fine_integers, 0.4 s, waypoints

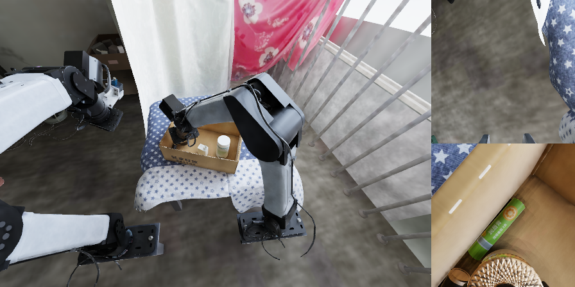R 365 53 55, 45 17 -88, 36 -93 0, 49. L 329 282 192, 43 28 -86, -23 -89 -40, 27. Camera -65 -17 580, 59 -10 -80, -11 -99 4
36547,5313,5459,-29135,-5370,-7453,4892,32863,28160,19247,-26885,4502,-5524,2699

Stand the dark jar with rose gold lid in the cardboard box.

36504,5429,5425,-29037,-5395,-7618,3666,32807,28237,19217,-26906,4620,-5522,2675
